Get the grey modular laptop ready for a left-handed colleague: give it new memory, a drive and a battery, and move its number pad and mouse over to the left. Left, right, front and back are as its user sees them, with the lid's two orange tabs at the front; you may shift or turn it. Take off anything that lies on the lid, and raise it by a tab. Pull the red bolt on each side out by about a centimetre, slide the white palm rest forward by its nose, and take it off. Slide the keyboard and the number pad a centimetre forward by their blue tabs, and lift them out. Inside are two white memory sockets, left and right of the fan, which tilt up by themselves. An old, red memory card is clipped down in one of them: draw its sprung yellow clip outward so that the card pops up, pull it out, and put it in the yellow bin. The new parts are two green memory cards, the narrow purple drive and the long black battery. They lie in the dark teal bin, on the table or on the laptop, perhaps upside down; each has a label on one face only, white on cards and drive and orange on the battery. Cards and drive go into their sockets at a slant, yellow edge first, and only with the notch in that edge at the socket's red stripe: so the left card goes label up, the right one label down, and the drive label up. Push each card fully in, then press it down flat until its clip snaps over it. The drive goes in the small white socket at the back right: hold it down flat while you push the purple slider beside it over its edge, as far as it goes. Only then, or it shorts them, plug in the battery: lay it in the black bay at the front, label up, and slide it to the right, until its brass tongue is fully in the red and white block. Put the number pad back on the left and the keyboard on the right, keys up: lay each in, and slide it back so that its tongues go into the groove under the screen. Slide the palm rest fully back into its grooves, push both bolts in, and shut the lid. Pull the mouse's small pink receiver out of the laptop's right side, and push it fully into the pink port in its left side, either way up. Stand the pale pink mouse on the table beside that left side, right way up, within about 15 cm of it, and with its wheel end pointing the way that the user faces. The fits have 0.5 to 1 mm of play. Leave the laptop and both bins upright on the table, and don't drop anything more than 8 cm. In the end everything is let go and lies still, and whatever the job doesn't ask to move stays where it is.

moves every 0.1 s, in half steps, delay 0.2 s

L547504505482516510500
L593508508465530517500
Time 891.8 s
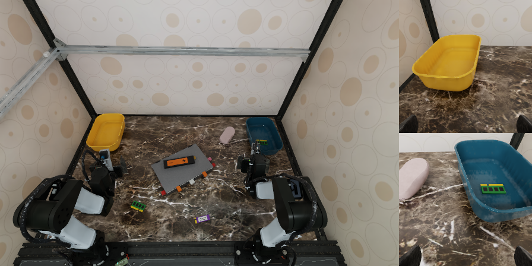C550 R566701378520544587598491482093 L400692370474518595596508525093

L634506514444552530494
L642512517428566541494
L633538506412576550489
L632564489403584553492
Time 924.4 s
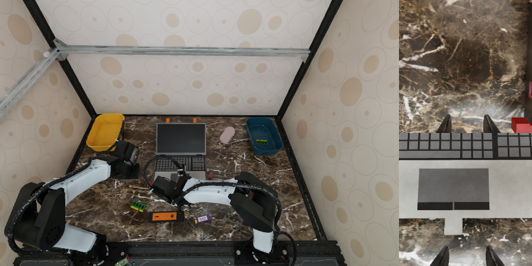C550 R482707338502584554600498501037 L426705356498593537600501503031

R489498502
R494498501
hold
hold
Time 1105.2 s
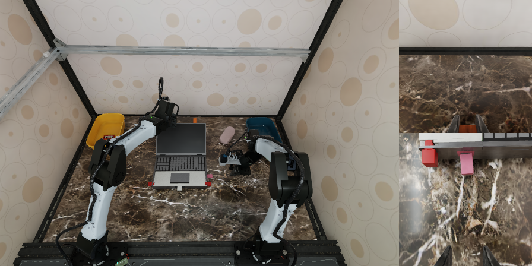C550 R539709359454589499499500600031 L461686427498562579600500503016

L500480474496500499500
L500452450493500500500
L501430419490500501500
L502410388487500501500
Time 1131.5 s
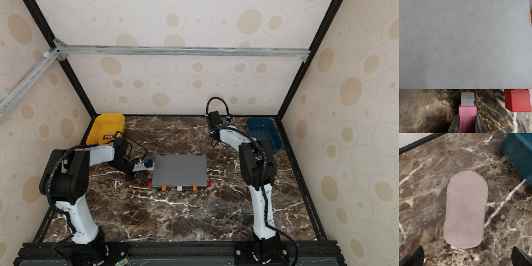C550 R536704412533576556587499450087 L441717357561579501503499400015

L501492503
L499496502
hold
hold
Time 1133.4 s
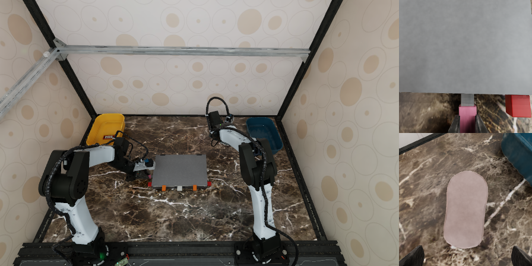C550 R536704412533576556587499450087 L442716357561579503505500400015

L528502501501504506490
L527498499498502506490
L514498500
L510498499
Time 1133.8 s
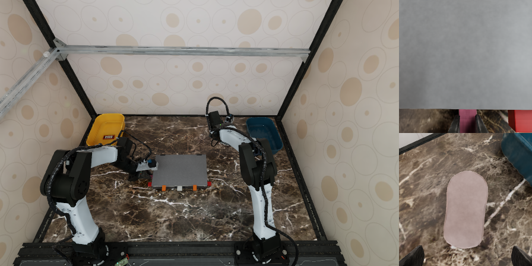C550 R536704412533576556587499450087 L445717358559580503504501400015

L512500500
L512500500
L512500500
L510500499
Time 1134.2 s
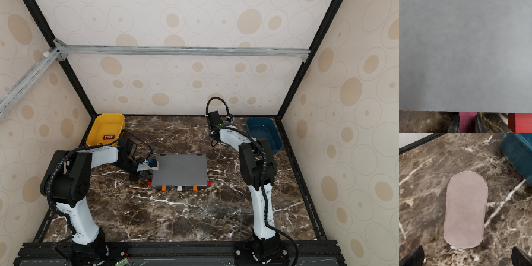C550 R536704412533576556587499450087 L445717358559581503505500400015

L512500500
L512500500
L507498500
L503498499
L503498499500504500516
L503498499500504500516
L503498499500504500513
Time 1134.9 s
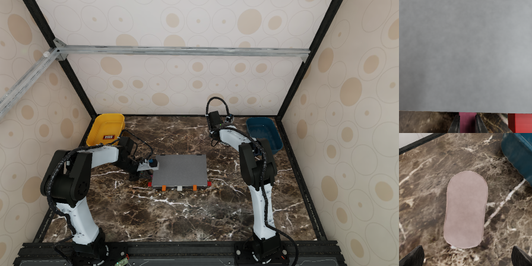C550 R536704412533576556587499450087 L445717358558581503505500400016

L499498504
L498498506
L498498506
L497498508
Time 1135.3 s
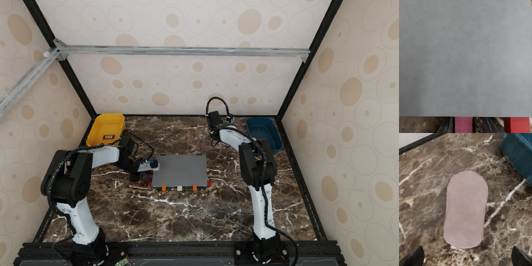C550 R536704412533576556587499450087 L446717357558582501504499400029

L497498508
R505520518500508500500 L497486505
R510542533500518500500 L494474501501500503500
R513554542500520500500 L494462498499500504500
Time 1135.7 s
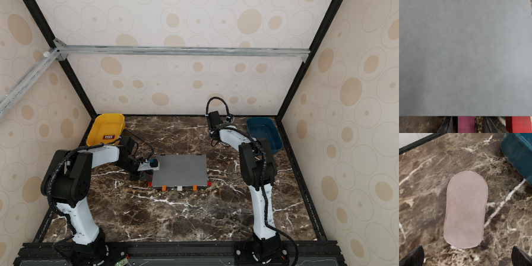C550 R536704412533576556587499450087 L446716357558581502503500400029

R517570540497520498500 L491452499501498506500
R525572524493516496500 L478448500
R527558520496512495500 L464450500498498503500
R525546521499508494500 L432448501496496492540
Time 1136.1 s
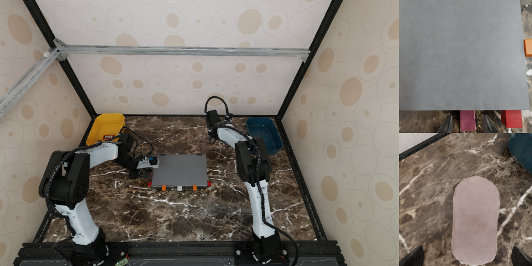C550 R536709418535577554583501445087 L446710358558581502502501400029

R522542524501506496500 L405444502495494482540
R515536524502506497500 L404448497495496478537
R511530519501504496500 L423454490497500479518
R506524513 L464474481495506485509
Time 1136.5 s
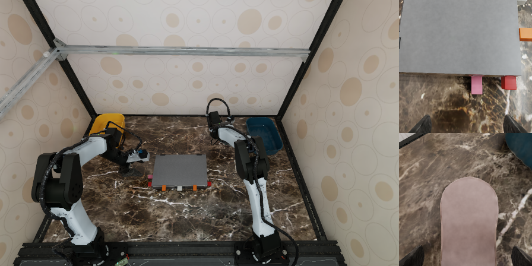C550 R539713419536577552582500442087 L432701362562578507509502400076

R504520512 L495494478492508490500
R505522511 L506504480490506493500
R505522511 L504508486492504495500
R504522508 L504508491492502497500
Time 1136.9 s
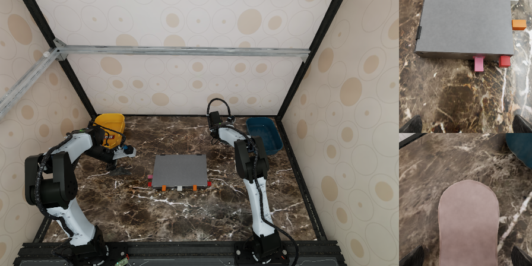C550 R540714420537577552582500442087 L427697361566575506507502400085

R505514503 L503508492494500498500
R503504502 L502506494
R502496504 L502504497
R501496503 L502502497
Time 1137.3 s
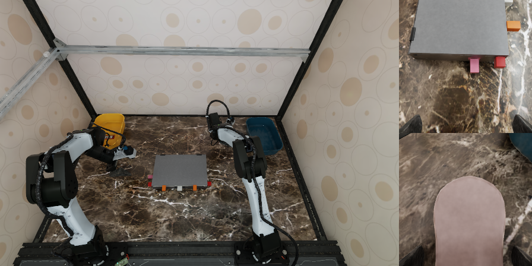C550 R540717421538577551581498442087 L427697360567574505506501400085

R501496503 L501504498
hold
hold
hold
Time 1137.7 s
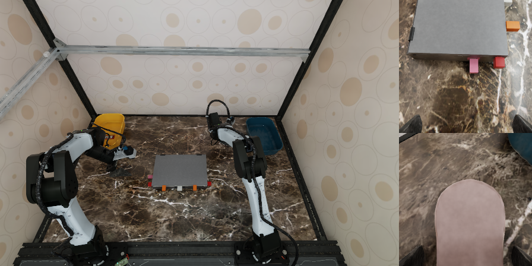C550 R540716421539576552581499441087 L427697360567574504506500400085

hold
hold
R499502497500500500461
R499502497500500500461
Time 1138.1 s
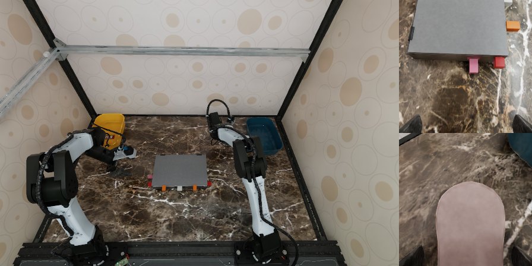C550 R540716422539576552581499441087 L427697360567574504507499400085

R499502497500500500479
R499502497500500500490
R499502497500500500490
R499502497500500500490
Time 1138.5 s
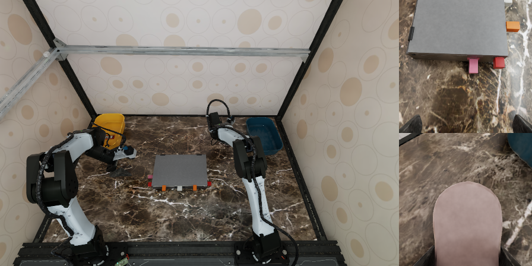C550 R540716422539576552581499441060 L427697360567574504507499400085

hold
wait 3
R499502497
R501502496
R501502496
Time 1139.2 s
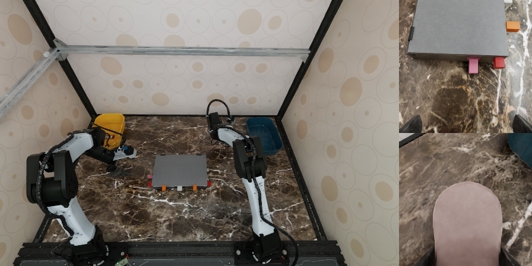C550 R540716422539575553581499441060 L427697360567574504507499400085

R501502496
R501502496
R498502496
R501502496
R498502496
R501502496
R499502497
R501502496
R499502497
R499502497
R499502497
R499502497
R499502497
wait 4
L506488499477478495500
L512476500454458489500
R496476495 L519464500432436484500
R494452491 L523454505417424481500
R477434477502494504490 L526450505408418480500
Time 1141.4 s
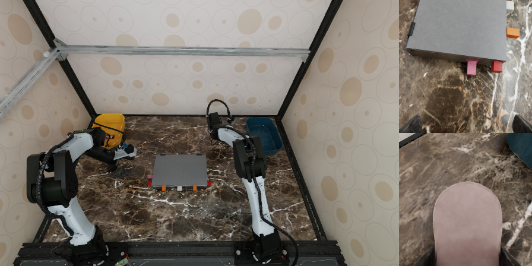C550 R541716421539576552581499441060 L428696360568573502521483404085

R460418474506492509490 L526450505401414480500
R419410456517476521490 L527454503395414481500
R383402445527462532490 L527454503394416483500
R358406435535444542490 L527456503391418483500
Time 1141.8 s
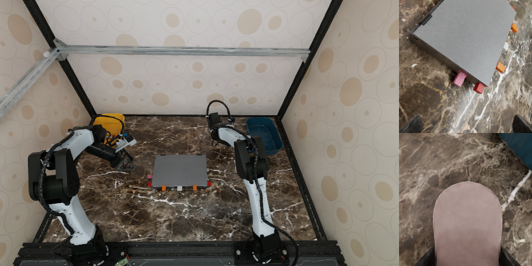C550 R538713412537580547583494445060 L431691360574567500551443436085

R345402451544432550490 L527458503391420483500
R339402461554420557490 L526460505388422484500
R336400466559410560490 L526462505387424486500
R328398466569398562490 L524464507386426487500
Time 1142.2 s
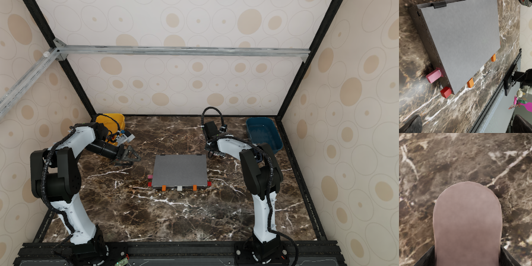C550 R521708392506583555595512471060 L435686360579561496561421495085

R321390466576390562490 L524466507383428488500
R321388463586384562490 L524468507382432490500
R316392448590378559490 L524470507381434489500
R327392443600378556490 L523474505380436490500
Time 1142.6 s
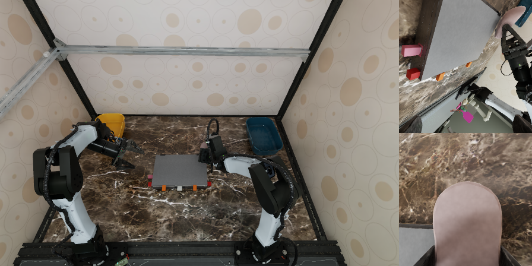C550 R503705380460569561591537518060 L439683361584554494547432556085

R337396438605380555490 L523474505380438490500
R353400437611384554490 L523480505393448492500
R365406425613388553490 L526486505407456492500
R384416429603406547490 L531498504434468495500
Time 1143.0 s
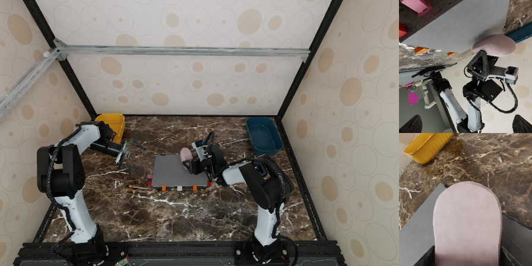C550 R484703371422542546562541567060 L442682361588547492526468591085

R399424438592422542490 L537510503456478497500
R420436457572448533490 L526510500473486497500
R436446474555468526490 L514500504487492498500
R457448489542482523490 L502488508497494498500
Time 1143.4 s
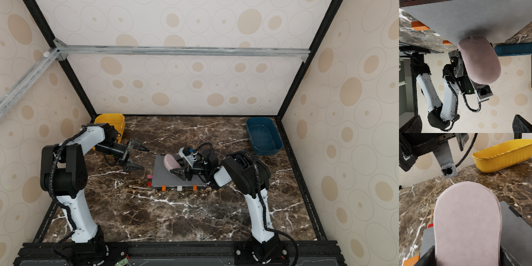C550 R466701360402515513516519597060 L447685360590542489512500599085

R473450497535490520490 L498486506
R483452503528494519490 L497486505
R487454506527496518490 L498486503
R488456507525496516490 L498486503
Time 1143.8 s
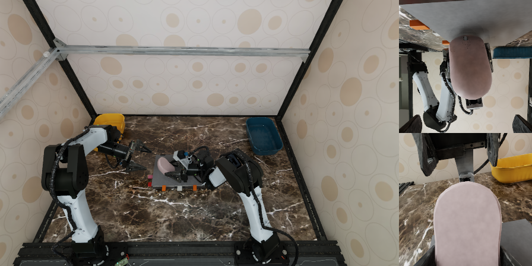C550 R463700358401511508509513599060 L448685361590542490510502599085

R488458507525496516490 L499488502
R491460503522498514490 L499488502
R494464501518498512490 L499490502
R496472499515500510490 L499490502
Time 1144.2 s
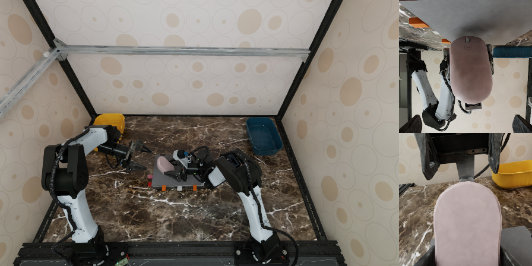C550 R462698359401507507508508599060 L448684361591541490510503600085

R497478501512500508490 L500492500
R497486501507500504490
R499494502
hold
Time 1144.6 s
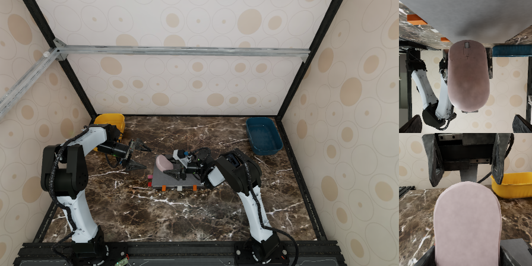C550 R461694359400503507507502600060 L448683361591541491510501600085

hold
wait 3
L519510500
L539520499
L550526500502500501500
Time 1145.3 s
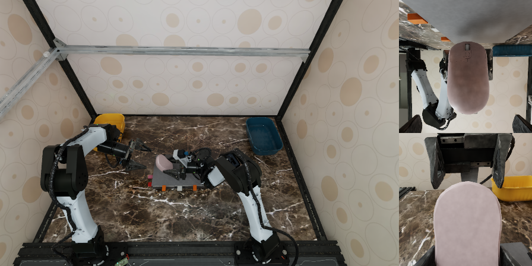C550 R461694359400502506506502600060 L448683361591541491509502600085

L557530497
L548526503
L536524507
L532520506
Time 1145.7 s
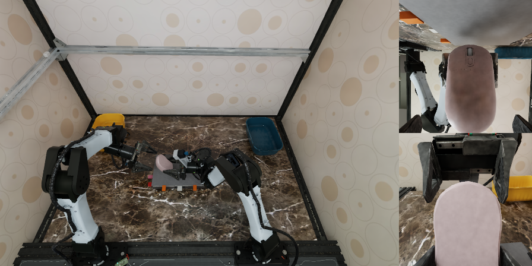C550 R461694359400502506506502600060 L455685360590542490510503599085

L531520504
L524514504
L515510503
L507508504
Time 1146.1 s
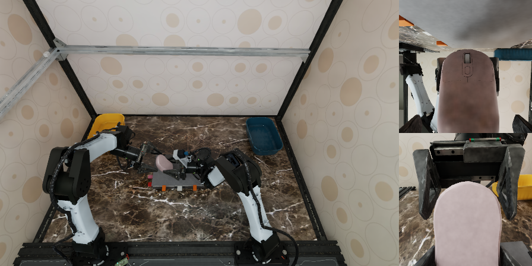C550 R461694359400503506506502600060 L460688360590542490509503600085

L504508501
L504508498
L505508496
L505506496
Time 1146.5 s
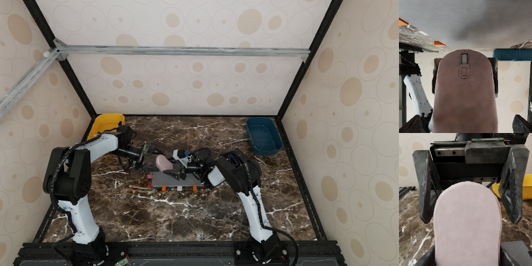C550 R461694359400503506506502600060 L460688361590542491508503600085

L504504498
hold
hold
hold
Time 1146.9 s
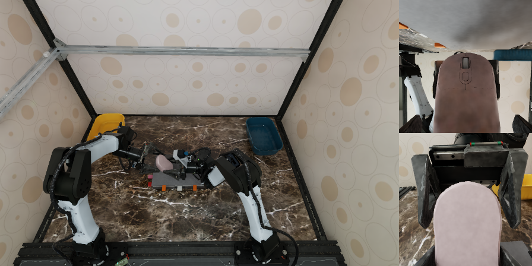C550 R461694359400503506506502600060 L461689360590542491509502600085

hold
L499500497502500501465
L500500500502500501465
L500500500502500501482
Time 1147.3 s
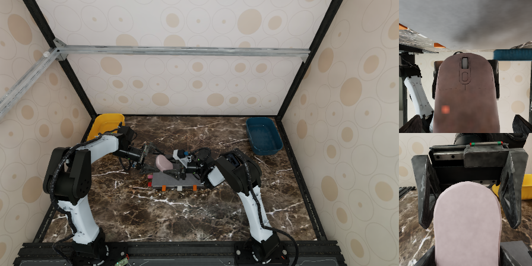C550 R461694359400503506507502600060 L461689360590542491509502600069

L500500500500500500492
L500500500500500500492
L500500500500500500492
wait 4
R500500500500500500523
R500500500500500500523
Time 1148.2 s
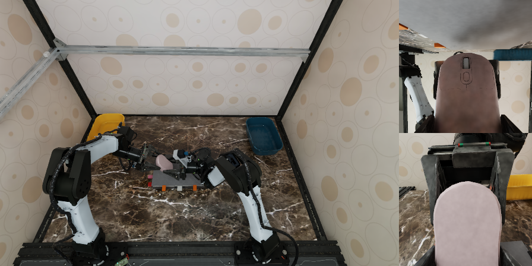C550 R461694359400503507507502600060 L461689360590542491509502600060

R500500500500500500516
hold
hold
hold
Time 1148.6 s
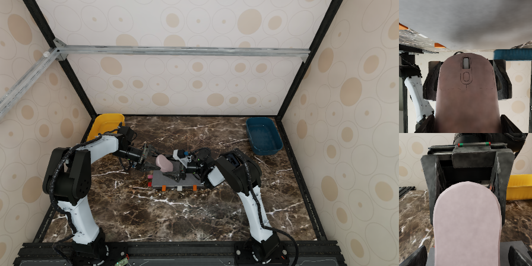C550 R461694359400503507507502600081 L461689360590542491509502600060

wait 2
R523498498
R547496498
R577490493
R598478490
R614458487503508495500 L474490502
R619452480503516488500 L447480504502500501490
R623462473499528473500 L436480506518508512490
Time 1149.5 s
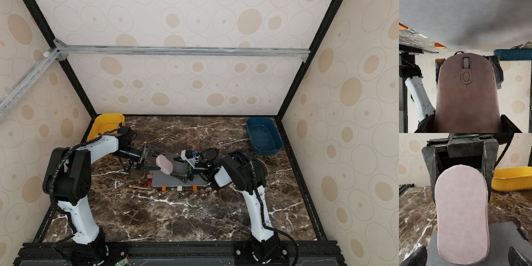C550 R472695360401505510511506599081 L461689360590542491509501600060

R624482476492536461500 L433484511536518521490
R627508478481540449500 L447508501556532539490
R631530479472542441500 L453524495573542553490
R621552477465536441500 L453534495584546562490
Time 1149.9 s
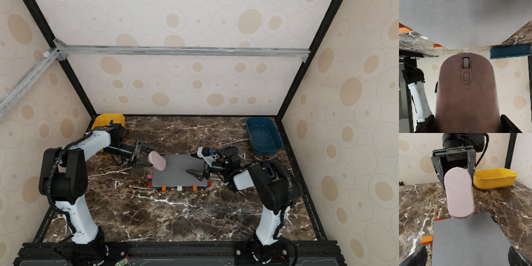C550 R493682358405515529529498596081 L452685363587548495513487598060

R609566469459528442500 L451534501594548569490
R572568471464514457500 L451544506596550573490
R541552474473506472500 L447554515596548575490
R519538474481500485500 L441558528597546578490
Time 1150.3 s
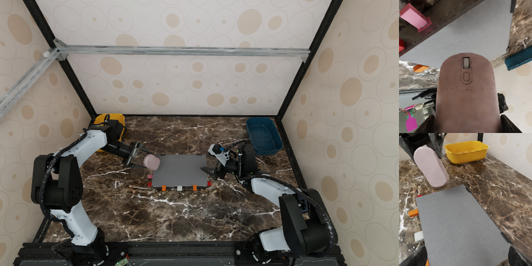C550 R509683358419540543546497589081 L447688360570571502541457581060

R510522481488498492500 L439558539600544580490
R506508487495498497500 L435556548603542584490
R504502491 L437550556606540586490
R504498493 L433548566605534591490
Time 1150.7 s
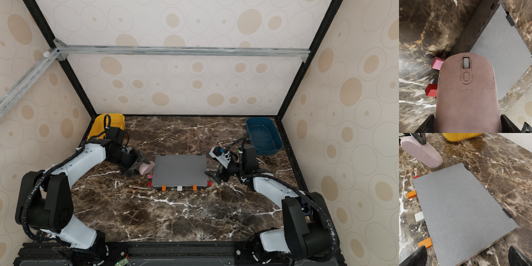C550 R511688356422549540546501589081 L441697356546586521572449547060

R502496497 L432542575609528593490
R501498498 L434532581604520590490
L436524582597512585490
L440520573576500569490
